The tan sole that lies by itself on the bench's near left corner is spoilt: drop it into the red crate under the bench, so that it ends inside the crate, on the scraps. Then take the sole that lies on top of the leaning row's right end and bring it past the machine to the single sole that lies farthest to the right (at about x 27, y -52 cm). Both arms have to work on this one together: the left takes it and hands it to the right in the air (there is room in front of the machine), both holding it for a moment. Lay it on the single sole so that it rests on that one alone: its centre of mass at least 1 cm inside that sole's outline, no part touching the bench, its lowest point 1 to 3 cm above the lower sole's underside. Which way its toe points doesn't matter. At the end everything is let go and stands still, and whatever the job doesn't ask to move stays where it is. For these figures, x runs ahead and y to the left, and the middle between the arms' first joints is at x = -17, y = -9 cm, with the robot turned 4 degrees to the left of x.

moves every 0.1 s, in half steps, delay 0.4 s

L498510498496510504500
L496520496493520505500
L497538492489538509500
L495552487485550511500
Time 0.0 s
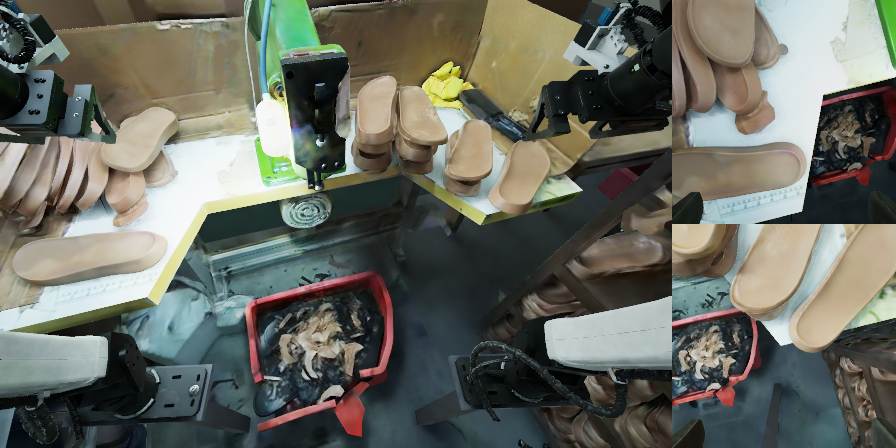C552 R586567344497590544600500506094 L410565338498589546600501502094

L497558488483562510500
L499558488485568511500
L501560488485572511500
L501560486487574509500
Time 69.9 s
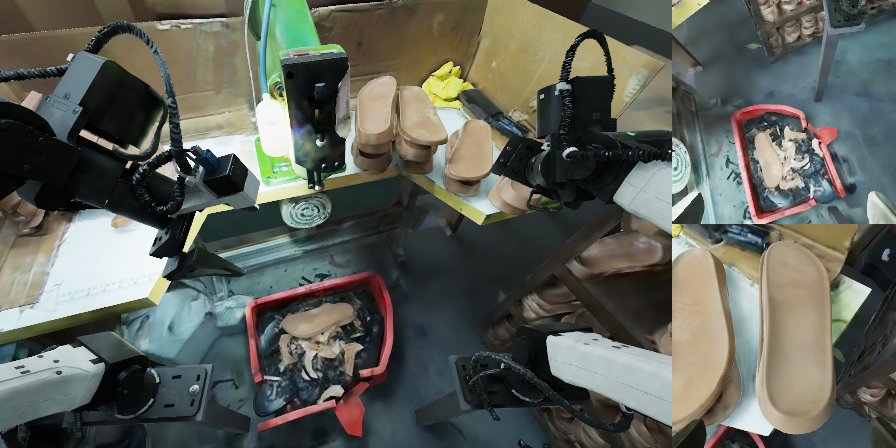C552 R592592350541563566582507443092 L473581305571571505496511401093

R500500484492500501500 L499504494
R500500484492500501500 L499504494
R500500484492500501500 L501504494
R500500484492500501500 L501504494
R499500486492500501500 L501504492
R499498488 L499504494
R499500492 L499504494
R499500492 L499504494
R499500494 L501504494
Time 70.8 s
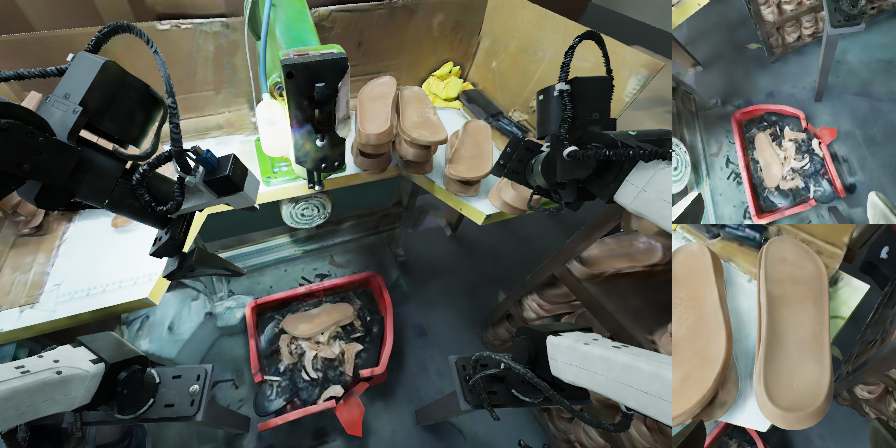C552 R592592349541564565582505443092 L473581305571571505496511401093

R498498496 L499504494
R498498498 L499504494
R498498498 L499504494
R498498498 L501504494
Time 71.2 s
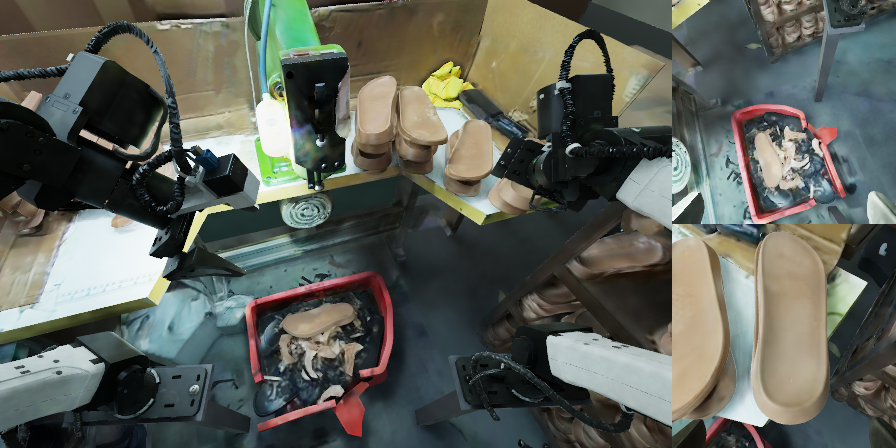C552 R592592348541566564582504443092 L473581305571571505496511401093

R498498498 L501504492
R498498498 L501504494
R498498498 L499504494
L499504494
L499504494
L499504494
L499504494
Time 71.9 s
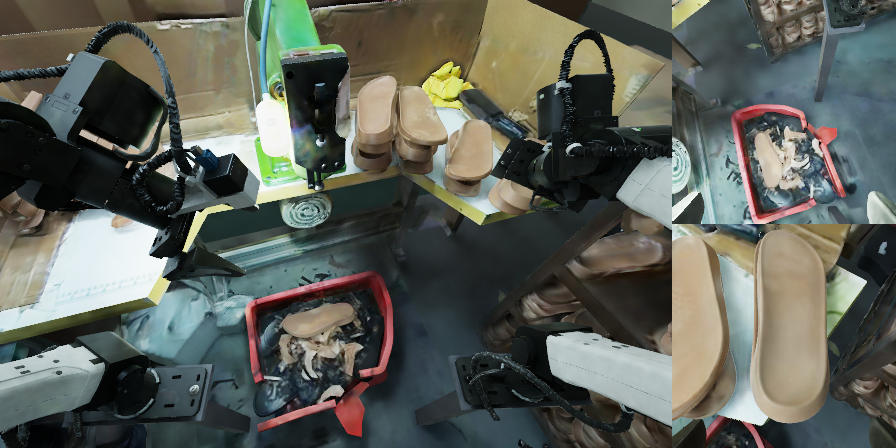C552 R592592348541566563582504443092 L473581305571571505496511401093

L501504494
L501504492
L501504492
L499504494
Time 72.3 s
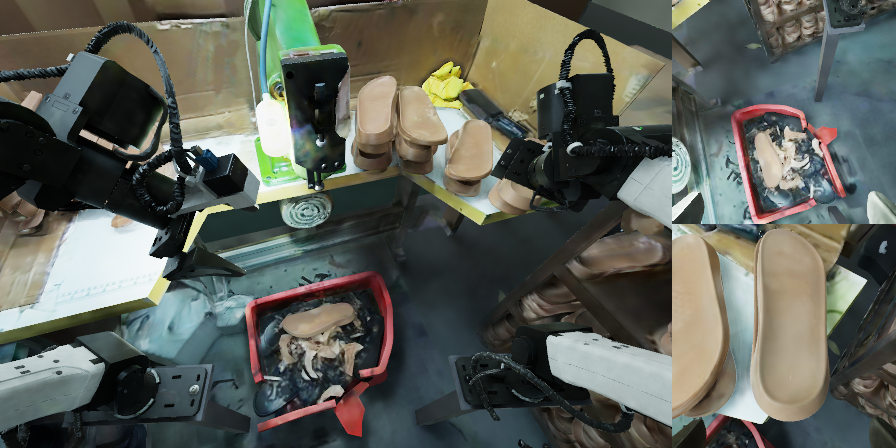C552 R592592347540566563582504443092 L473581305571571505496511401093

L499504494
L499504494
L499504494
L499504494
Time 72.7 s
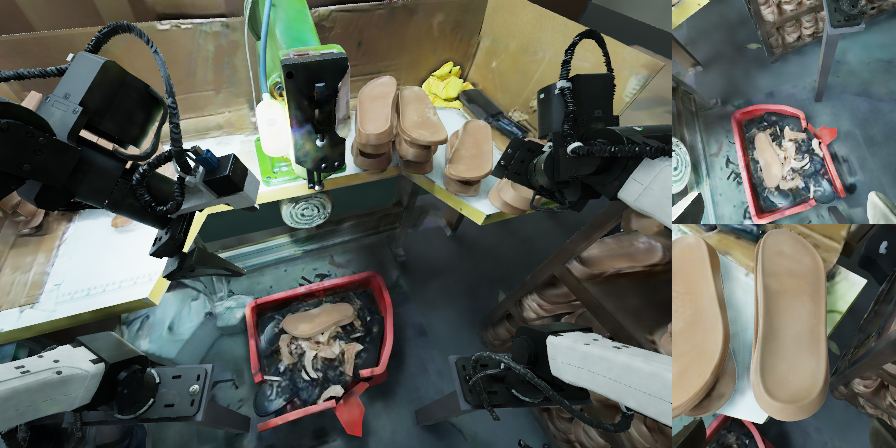C552 R592592347540566563582505443092 L473581305571571505496511401093

L499504494
L501504492
L501504492
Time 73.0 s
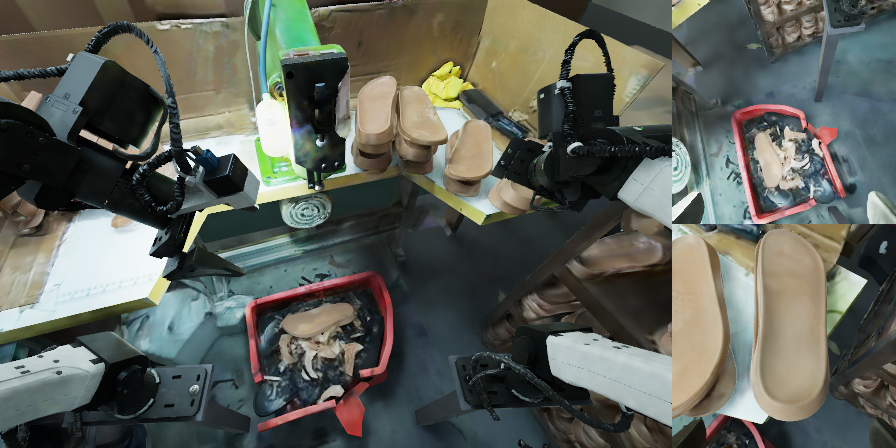C552 R592592347540566563582505443092 L473581305571571505496511401093

done
